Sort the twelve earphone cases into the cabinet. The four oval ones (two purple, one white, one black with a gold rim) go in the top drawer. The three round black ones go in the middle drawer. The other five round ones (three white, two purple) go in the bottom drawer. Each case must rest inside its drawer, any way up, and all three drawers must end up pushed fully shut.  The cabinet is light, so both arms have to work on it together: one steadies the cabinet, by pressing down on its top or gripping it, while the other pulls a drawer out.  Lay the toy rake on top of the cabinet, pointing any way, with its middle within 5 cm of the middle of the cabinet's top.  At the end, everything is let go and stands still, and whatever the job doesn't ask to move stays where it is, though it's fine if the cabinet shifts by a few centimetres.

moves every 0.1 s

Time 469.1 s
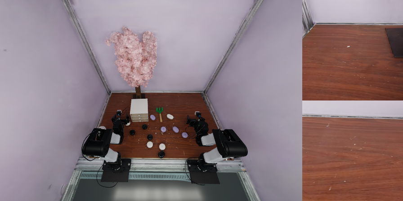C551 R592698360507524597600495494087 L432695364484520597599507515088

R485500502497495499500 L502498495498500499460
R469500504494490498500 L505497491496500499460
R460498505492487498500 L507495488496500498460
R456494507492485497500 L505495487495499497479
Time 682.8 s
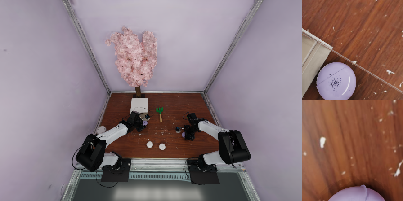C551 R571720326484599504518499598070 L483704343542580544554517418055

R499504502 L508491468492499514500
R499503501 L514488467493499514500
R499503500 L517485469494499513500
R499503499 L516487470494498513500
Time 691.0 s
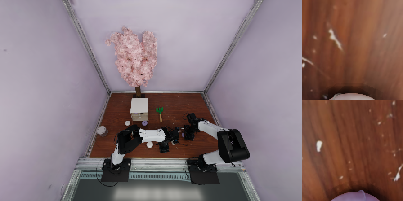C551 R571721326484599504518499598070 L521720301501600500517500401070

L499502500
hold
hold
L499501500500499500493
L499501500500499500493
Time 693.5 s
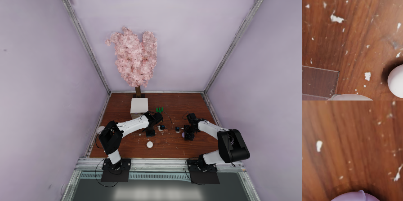C551 R571721326484599504518499598070 L495704323500600506520506402047

L475485524510503499490
L474488527511504499490
L467490532513504499490
L476489527511503498490
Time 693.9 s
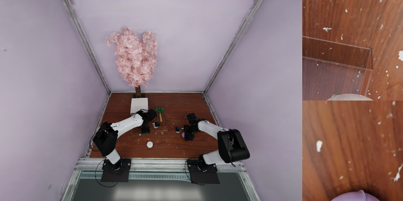C551 R571721326484599504518499598070 L485703330499599513519513403047

L479490529513505498490
L479492531514507498490
L471495536516507499490
L478492531514505499490
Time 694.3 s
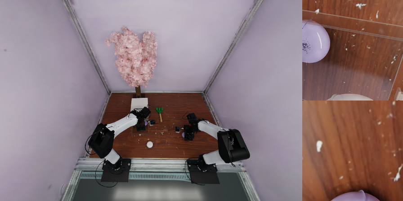C551 R571721326484599504518499598070 L477704338499598521515521403047

L481495532515507500490
L480500533516509501490
L474505533517509502490
L480501529515507501490
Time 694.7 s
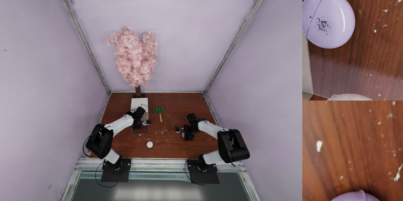C551 R571721326484599504518499598070 L468709344498596529508529405047

L490500526512506500490
L496501523510504498490
L495506518507502499490
L495510514504501499490
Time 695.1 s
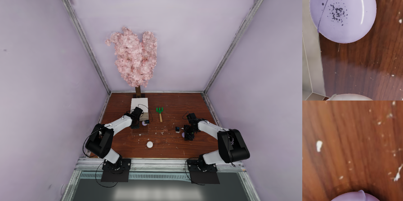C551 R571721326484599504518499598070 L466712348499594534505534406047

L496509512503501499490
L497506511503500499490
L498504510503500499490
L498504509503500499490
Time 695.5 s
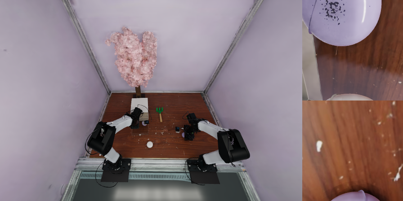C551 R571721326484599504518499598070 L465715349498594534503534406047

L497505509503500499490
L496505508
L498502508503500499490
L499499507503500498490
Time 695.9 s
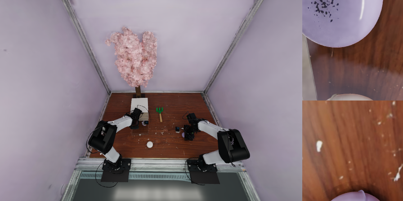C551 R571721326484599504518499598070 L464717350498594534503534406047

L500497507503499498490
L500497506503499498490
L500497505
L500497505
